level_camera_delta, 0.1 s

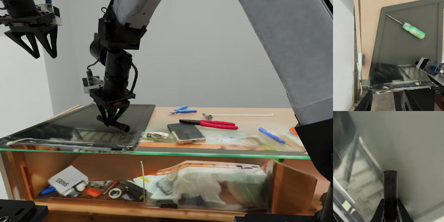R -161 160 465, -28 94 21, 55 -2 83, 18. L -318 -23 476, 3 91 41, 100 0 -7, 45. Camera 205, 0 27 96, 100 1 0

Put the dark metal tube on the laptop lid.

R502517497498499498482 L500500500500500500501
